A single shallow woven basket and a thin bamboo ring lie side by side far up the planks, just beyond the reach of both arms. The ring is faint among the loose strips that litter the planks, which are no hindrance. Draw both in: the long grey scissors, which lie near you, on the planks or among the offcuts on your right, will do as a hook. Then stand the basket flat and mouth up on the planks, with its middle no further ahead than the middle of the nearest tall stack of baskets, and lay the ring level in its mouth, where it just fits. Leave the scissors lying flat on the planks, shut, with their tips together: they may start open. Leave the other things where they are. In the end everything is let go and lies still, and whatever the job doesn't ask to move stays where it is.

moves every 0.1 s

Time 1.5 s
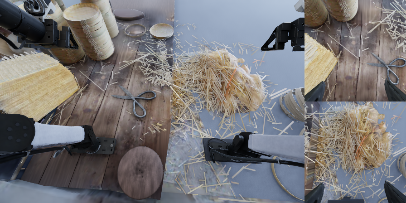C561 R598566334504586550600499495092 L419566341500586550600501497092

L503504500500505500500
L506509500501509499500
L511514501502516498500
L515513501504521497500
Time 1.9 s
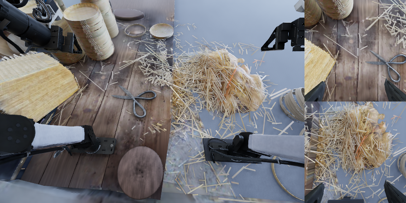C561 R598566334504586550600499495092 L420571341504588548600500491092

L517512500505525497500
L519512500505527497500
L520513500506528496500
L520514500506529496500
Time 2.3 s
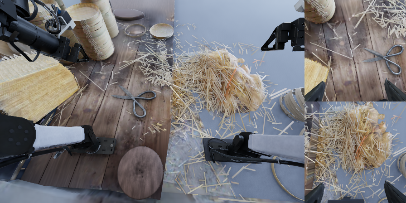C561 R598566334504586550600499495092 L425579341520587545594496466092

L521513500507529496500
L521512501507529495500
L520513501507529495500
L520515502507529495500
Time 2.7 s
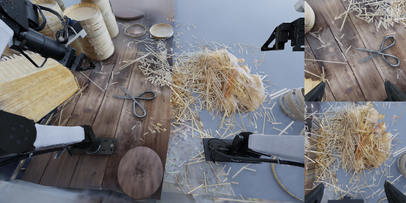C561 R598566334504586550600499495092 L430584341533585540583494444092

L520517503506529495500
L519516503506529495500
L519516504507529495500
L520516503507529494500
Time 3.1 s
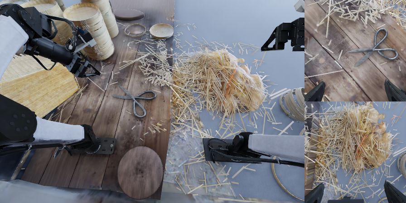C561 R598566334504586550600499495092 L435593341547583529562492422092

L521516502507529494500
L521516503507529494500
L522516502507529494500
L522517501506529493500
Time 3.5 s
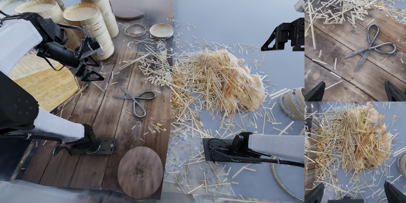C561 R598566334504586550600499495092 L439600342556581517539493408092

L522517500506529493500
L522517500506529493500
L522517499506529493500
L521516500506528493500
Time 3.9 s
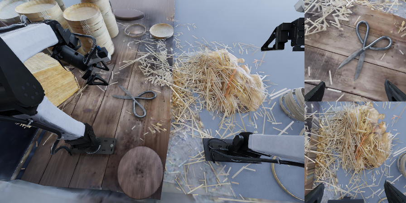C561 R598566334504586550600499495092 L444608342562578501512492401092

L520515501507528493500
L520513503507527493500
L518514506508525493500
L517517507508523493500
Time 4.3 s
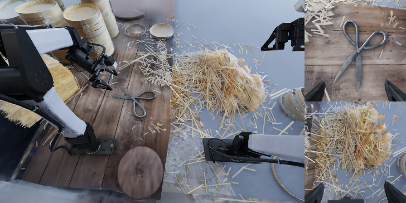C561 R598566334504586550600499495092 L449616341563576485485493401092

L513521506507517494500
L510520507507512495500
L507518506505507495500
L506516501502505496500
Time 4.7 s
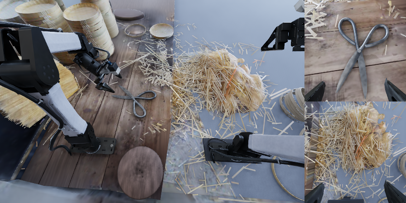C561 R598566334504586550600499495092 L450623342563575481474497403092

L506515500501504496500
L506512500501503497500
L506510500501502497500
L506509500501501497500
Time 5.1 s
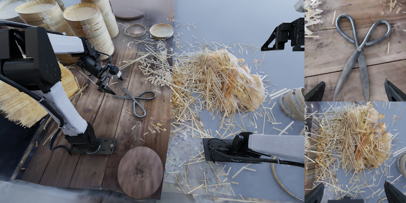C561 R598566334504586550600499495092 L450628342563575480472498404092

L505509500
L505509500
L505508500
L505505500
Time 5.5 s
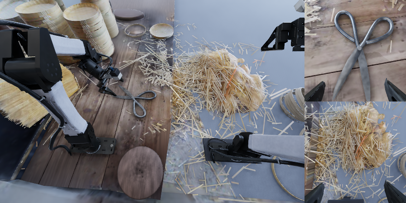C561 R598566334504586550600499495092 L450630342563575480472498404092

L505502500
L505500501
L505500501
L505500501
L505500501
L505500501
L505499501
L505499501
L505499501
L505499501
L505499501
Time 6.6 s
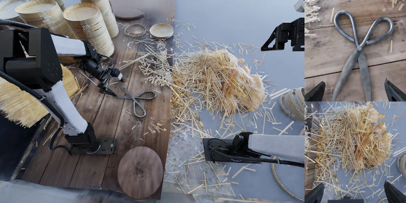C561 R598566334504586550600499495092 L451631342563575480471498404092

L504499501
L502500501
hold
hold
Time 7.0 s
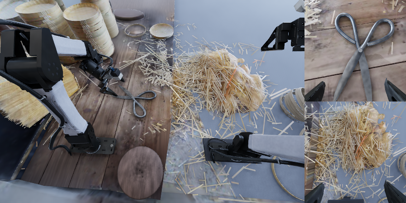C561 R598566334504586550600499495092 L452631342565573480471499404092

hold
hold
L500503500
L500506500
L501508499
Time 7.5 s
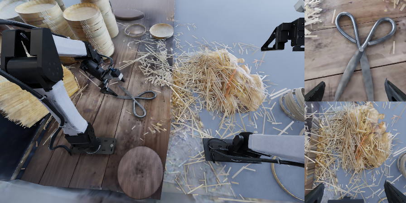C561 R598566334504586550600499495092 L452632342565574481471500404092

L501509498
L501509498
L501509498
L501508498
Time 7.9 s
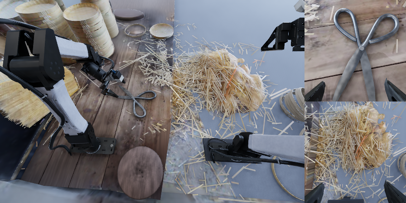C561 R598566334504586550600499495092 L452635342565574481471500404092

L501508498
L501509498
L501509498
L501509498
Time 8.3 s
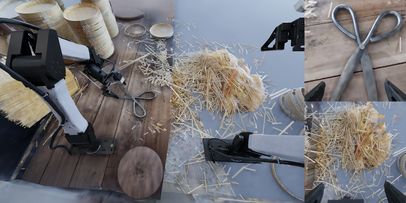C561 R598566334504586550600499495092 L452638342565574481470501404092

L500508498
L500507498
L500507499
L500508499
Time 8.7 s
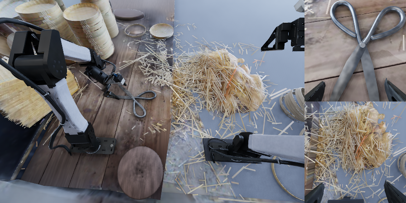C561 R598566334504586550600499495092 L452640342565574480470501404092

L500508498
L500508498
L500508499
L500507499
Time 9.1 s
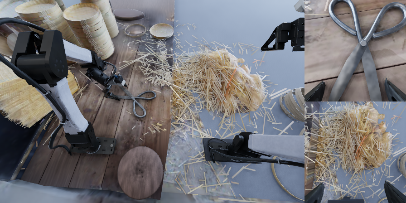C561 R598566334504586550600499495092 L453643342565573481471501404092

L500509498
L499512498
L500500500500500500500
L500500500500500500500
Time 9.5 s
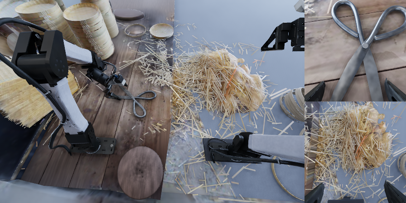C561 R598566334504586550600499495092 L453642343567572481472501404092

hold
hold
L499502499500500501491
L498504497500500501491
L496504493500500501475
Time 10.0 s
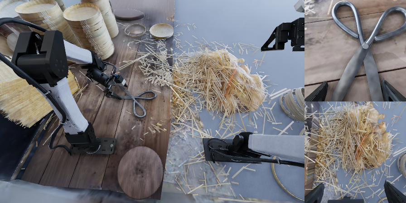C561 R598566334504586550600499495092 L454643342568571481472501404078

L495504491500501501479
L493503493501501503490
L492504492501501504478
L490504490502502505478
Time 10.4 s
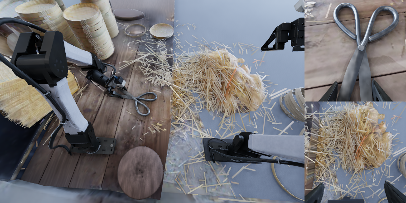C561 R598566334504586550600499495092 L455643340570569481472502404046

L490504490501502505489
L489504491501501505479
L488504491501501506479
L488504493501501506469
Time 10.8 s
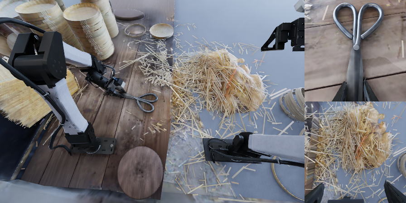C561 R598566334504586550600499495092 L455642338571568481472503404025

L489504495500500506475
L489503496500500506475
L489503496500501506475
L489504496500501506490
L489504497501501506490
L489504498501501506490
L489504497501501506490
L489504497501501506490
L489504497501501506490
L489504497500501506490
L489504496500501506490
L490503498501500506490
L490503498501500506490
L490503497500500506490
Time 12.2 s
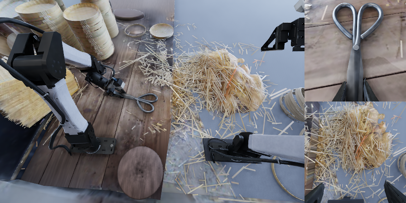C561 R598566334504586550600499495092 L455642338571568482472503404025

L490503498500501506490
L490503498500501506490
L491492500501501506490
L492480500501501506490
L493463502502501505490
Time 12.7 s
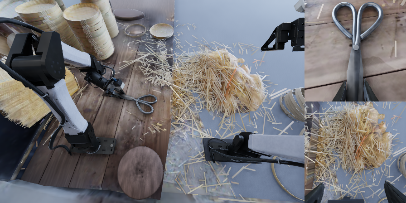C561 R598566334504586550600499495092 L454642336569569479471500404025

L495447509504500504490
L499437521509497501490
L502433529512495499490
L500437538515492499490
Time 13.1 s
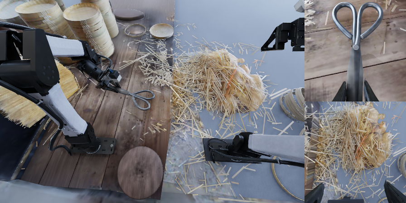C561 R598566334504586550600499495092 L451627339562576481469501405025

L498442544516489501490
L495446550518487502490
L492446551519485503490
L492447552521484503490
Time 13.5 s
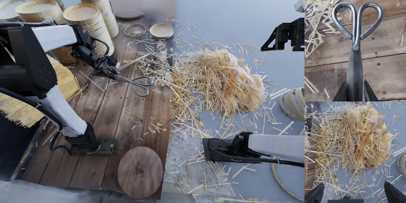C561 R598566334504586550600499495092 L448618351557582496475512404025

L492446552522483504490
L493446550522483503490
L495446548522484503490
L497446546522485503490
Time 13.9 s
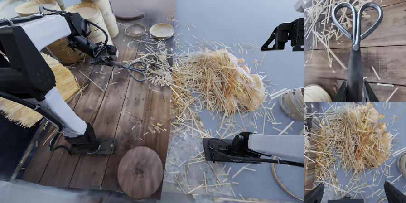C561 R598566334504586550600499495092 L443610368547586521486531406025

L499445545523485503490
L503445543524486504490
L504444542525486504490
L504444541525485504490
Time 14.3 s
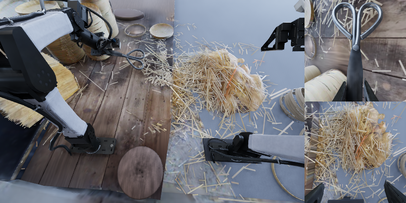C561 R598566334504586550600499495092 L441604384532583545493550414025

L503443541525485504490
L503444541526485504490
L503446542526485504490
L503450542526485504490
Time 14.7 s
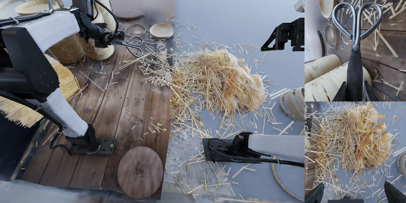C561 R598566334504586550600499495092 L442596397518573567496568427025

L503457542524484504490
L504465543523484505490
L504471543522483505490
L503471544523483505490
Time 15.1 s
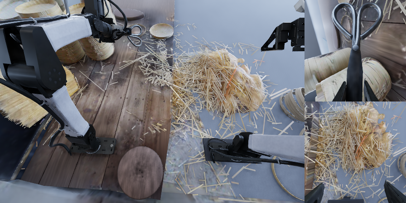C561 R598566334504586550600499495092 L444594409505560580495580440025

L503467545525483505490
L503464546526483505490
L503463547527483505490
L502463547526483505490
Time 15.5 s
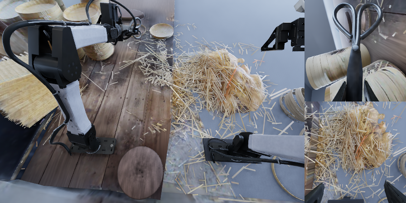C561 R598566334504586550600499495092 L447596425488540591492591459025

L501464546525483505490
L498463532520487503490
L493463531518489501490
L489460535518491500490
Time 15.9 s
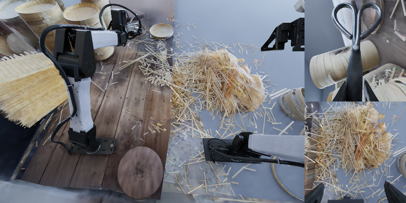C561 R598566334504586550600499495092 L447600437477528593487594468025

L489456536519492498490
L485460535516494497490
L478463538514494496490
L472464539513495495490
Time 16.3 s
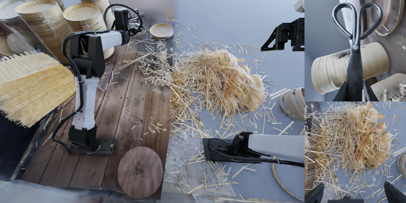C561 R598566334504586550600499495092 L446601449474521594486596474025

L473470534512496494490
L479473527512497494490
L487474521511498495490
L493471517511500495490
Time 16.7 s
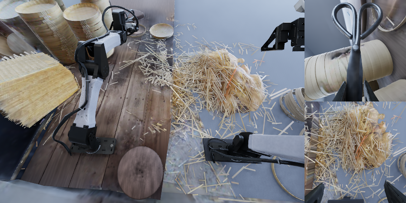C561 R598566334504586550600499495092 L439606457471521593487596475025

L496465512511500495490
L495463508512500494490
L493461506512499494490
L492463506512498494490
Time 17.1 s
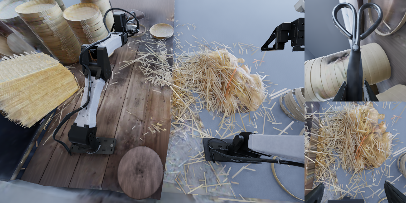C561 R598566334504586550600499495092 L440609459472521594486596475025

L492464506512498494490
L492465506512498494490
L492464506512498494490
L492462506512498494490
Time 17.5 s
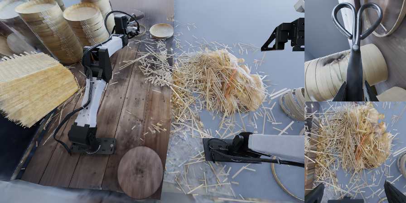C561 R598566334504586550600499495092 L440613460472522594486596474025

L492457505513498494490
L492454504513498494490
L492453504513498494490
L492454504512498494490
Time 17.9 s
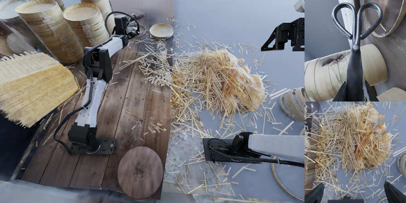C561 R598566334504586550600499495092 L439614460472521594486596474025

L492454504512498494490
L492454504512498494490
L492456503511498494490
L492458503511498495490
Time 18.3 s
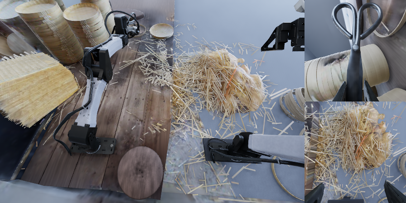C561 R598566334504586550600499495092 L439612460472520594487596475025

L492459503511498495490
L492459503511498495490
L492459503511498495490
L492459503511498495490
L492459503511498495490
L493462502510498495490
L495470501507499495490
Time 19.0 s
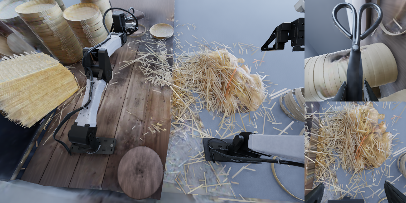C561 R598566334504586550600499495092 L438606461472515595489598481025

L498482500504500497490
L501487499503500498490
L501487499502500498490
L501488499502500498490
L501487499502500498490
L501487499502500498490
L501487499502500498490
L501487499502500498490
L501487499502500498490
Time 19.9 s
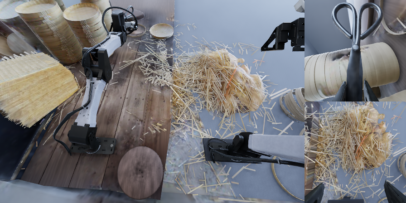C561 R598566334504586550600499495092 L437605462471514595490598482025

L501487499
L501488499
L501490499
L501490499
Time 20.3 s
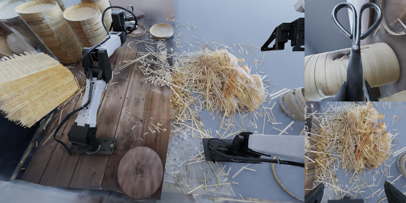C561 R598566334504586550600499495092 L437605462471514595491598483025

L501491499
L504497499
L507503499501501500490
L511513500500502501490
L515525500499503501490
L517538501496503502490
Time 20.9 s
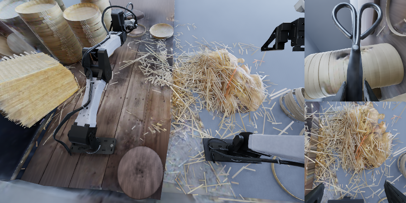C561 R598566334504586550600499495092 L437602462471510595492599487025

L520551501494503503490
L523563501492504503490
L524565501492504503490
L521558500494504503490
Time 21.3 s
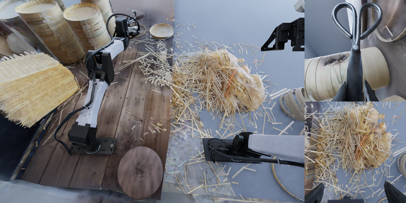C561 R598566334504586550600499495092 L441616462473515595491598482025

L517547500497503503490
L512536498498505503490
L509533496498506503490
L508534491495510504490
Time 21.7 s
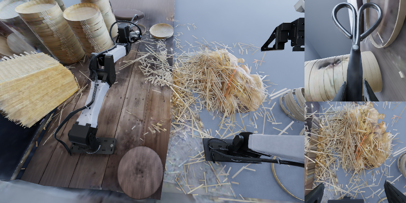C561 R598566334504586550600499495092 L443621463476512596491598485025

L506529487493513505490
L508523484490517506490
L507522483489519506490
L507522479487518501490
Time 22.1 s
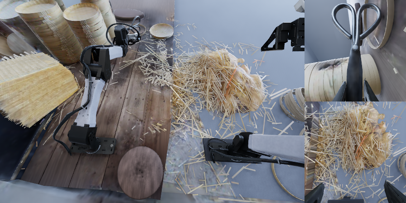C561 R598566334504586550600499495092 L443621459488514598490598485025

L508522476485516497490
L509524472482513492490
L510525469480511487490
L512526462481509487490
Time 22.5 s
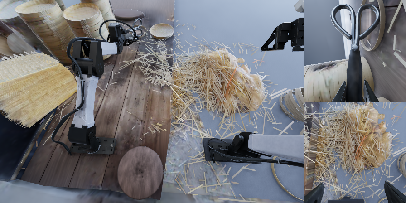C561 R598566334504586550600499495092 L443621453498525597497597475025

L514527457484507487490
L518526453487506491490
L520525450490505495490
L518523456492504498490
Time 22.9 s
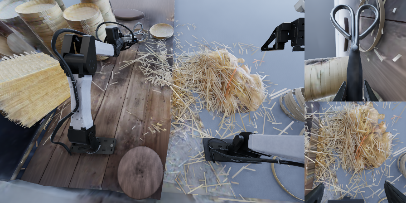C561 R598566334504586550600499495092 L444622440504534594510594466025

L523522455493504500490
L525521452493504501490
L523520454494504502490
L522520452494503503490
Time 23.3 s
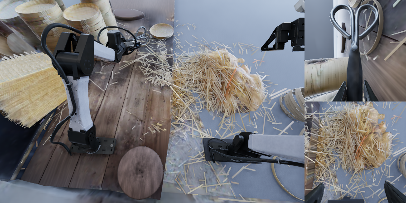C561 R598566334504586550600499495092 L451623429507535593511593464025

L520520450494503503490
L517520453494502503490
L517520452494502503490
L516521450494502503490
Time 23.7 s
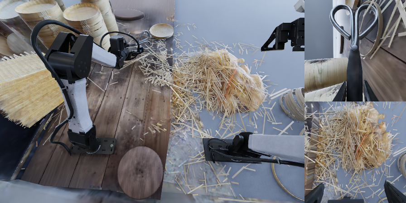C561 R598566334504586550600499495092 L455623418508536593511592464025

L514520452494502503490
L515521451494502503490
L515521450495501503490
L514520452495501504490
